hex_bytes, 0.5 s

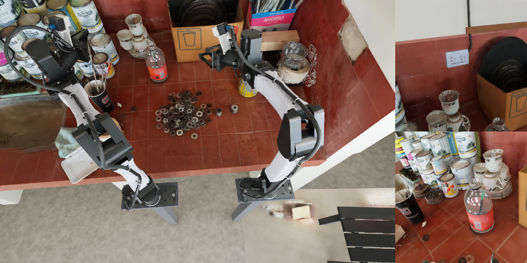R 19 581 641, -83 22 51, 55 21 81, 43. L -384 486 639, 31 -7 95, 95 9 -31, 3. Camera 902, -1 88 47, 100 2 0

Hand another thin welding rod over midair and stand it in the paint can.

8955C994A98385D7B685B84FB7D8AF75085A78DFFF
